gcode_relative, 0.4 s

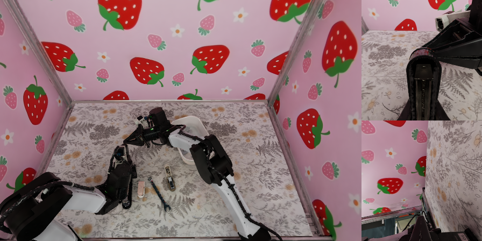R 401 173 121, -17 96 -23, 0 -24 -97, 0. L 333 172 90, 94 8 -33, 8 -100 -2, 26. Camera -121 -59 885, 64 0 -77, -1 -100 0

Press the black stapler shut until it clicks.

T1 G91 G1 X-0.4 Y0.4 Z-0.8
T2 G91 G1 X0.0 Y0.0 Z0.0 A0.0 B0.0 C0.0 S8.1
